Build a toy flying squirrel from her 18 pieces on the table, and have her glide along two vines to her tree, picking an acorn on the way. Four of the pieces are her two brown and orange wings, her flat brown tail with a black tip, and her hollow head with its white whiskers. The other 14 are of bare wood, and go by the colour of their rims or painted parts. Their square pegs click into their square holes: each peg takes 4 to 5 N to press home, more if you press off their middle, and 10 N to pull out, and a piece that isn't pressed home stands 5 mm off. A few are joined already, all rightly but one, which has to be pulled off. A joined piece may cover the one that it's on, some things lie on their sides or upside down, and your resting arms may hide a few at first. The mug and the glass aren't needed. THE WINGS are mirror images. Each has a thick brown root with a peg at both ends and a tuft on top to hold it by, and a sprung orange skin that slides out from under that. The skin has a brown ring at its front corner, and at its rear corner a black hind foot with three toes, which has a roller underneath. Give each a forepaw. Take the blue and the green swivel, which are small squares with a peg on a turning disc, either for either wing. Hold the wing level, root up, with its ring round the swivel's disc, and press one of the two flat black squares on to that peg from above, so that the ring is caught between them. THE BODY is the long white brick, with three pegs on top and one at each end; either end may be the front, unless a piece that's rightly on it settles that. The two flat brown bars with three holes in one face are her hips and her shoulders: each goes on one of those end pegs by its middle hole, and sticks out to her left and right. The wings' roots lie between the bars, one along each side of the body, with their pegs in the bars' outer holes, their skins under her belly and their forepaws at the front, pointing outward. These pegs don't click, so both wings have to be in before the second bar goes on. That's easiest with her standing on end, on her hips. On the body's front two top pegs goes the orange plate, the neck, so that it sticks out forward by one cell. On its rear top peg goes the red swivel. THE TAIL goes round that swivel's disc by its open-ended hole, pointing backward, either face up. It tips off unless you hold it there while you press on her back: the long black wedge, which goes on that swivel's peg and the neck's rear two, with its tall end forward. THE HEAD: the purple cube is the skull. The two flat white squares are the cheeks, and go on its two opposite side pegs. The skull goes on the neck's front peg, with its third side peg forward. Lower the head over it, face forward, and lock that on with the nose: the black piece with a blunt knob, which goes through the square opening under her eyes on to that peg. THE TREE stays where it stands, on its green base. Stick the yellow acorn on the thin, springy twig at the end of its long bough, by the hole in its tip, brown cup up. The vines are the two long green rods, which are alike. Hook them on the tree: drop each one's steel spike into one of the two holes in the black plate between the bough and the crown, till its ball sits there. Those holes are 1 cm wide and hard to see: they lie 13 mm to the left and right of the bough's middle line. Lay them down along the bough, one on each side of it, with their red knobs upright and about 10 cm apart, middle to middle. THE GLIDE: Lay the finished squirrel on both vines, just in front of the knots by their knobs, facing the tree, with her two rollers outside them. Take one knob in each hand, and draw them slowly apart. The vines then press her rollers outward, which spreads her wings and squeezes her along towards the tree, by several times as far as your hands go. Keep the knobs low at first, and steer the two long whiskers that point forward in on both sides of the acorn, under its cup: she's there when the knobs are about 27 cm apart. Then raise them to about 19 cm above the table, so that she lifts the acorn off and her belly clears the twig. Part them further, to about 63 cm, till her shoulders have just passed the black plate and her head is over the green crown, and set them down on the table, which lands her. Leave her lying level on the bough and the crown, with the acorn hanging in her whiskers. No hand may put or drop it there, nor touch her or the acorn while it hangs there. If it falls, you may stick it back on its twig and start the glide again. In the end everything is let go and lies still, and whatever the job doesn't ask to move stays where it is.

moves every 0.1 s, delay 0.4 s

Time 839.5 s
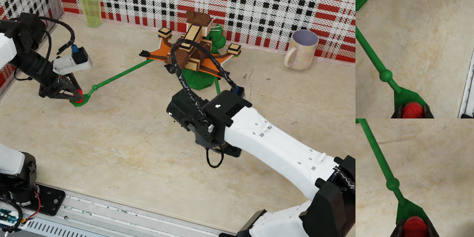C550 R532688396531579553590493457023 L438689428562578502515491402024

R504503497 L493499505501495502500
R503503497 L493499505501496502500
R503503497 L494500504501496502500
R502503497 L494500504501496502500
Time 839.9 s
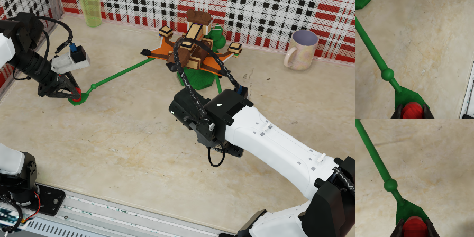C550 R534688396533578552589492454023 L437689430562578504518492402024

R502503497 L495500504501496502500
R502503497 L495500504501496502500
R502503497 L494500504501496502500
R502503497 L494500504501496502500
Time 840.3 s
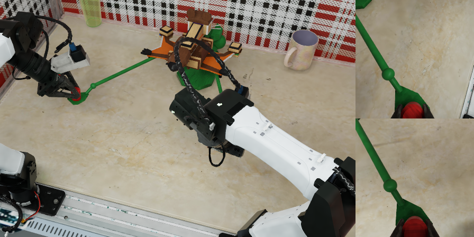C550 R534688396534578552588492454023 L437688430562578505518492402024

R502503497 L494500504501496502500
R502503497 L494500504501496502500
R501502497 L494500504501496502500
R501501497 L494500504501496502500
R500501497 L495500503501497502500
R500501497 L497500501
R500501497
R501501497
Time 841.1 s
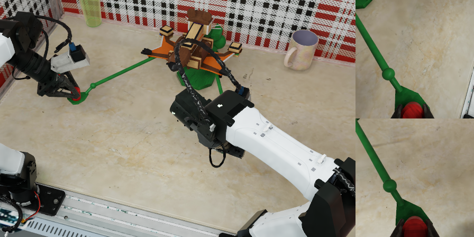C550 R535688396534578552588492453023 L437689430562579506519492402024

R501501497
R501501497
R501501497
R501501498
